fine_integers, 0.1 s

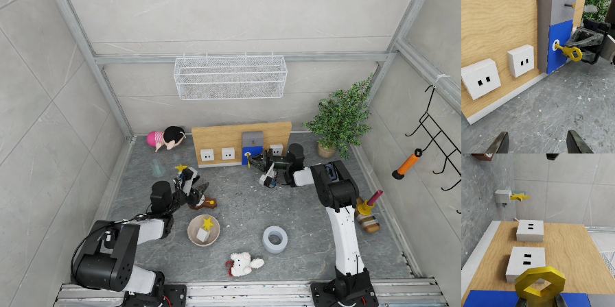R 472 -27 122, 11 99 2, -3 -2 100, 18. L 356 163 141, 74 -64 -20, -65 -76 -1, 50. Camera -132 49 879, 65 0 -76, -1 -100 -1
47160,-2720,12186,929,21261,21718,1759,35559,16329,14067,20084,-7600,16453,5021

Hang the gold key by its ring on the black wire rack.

46952,-2929,12285,954,21286,22870,276,35552,16319,14086,20058,-7620,16443,5046
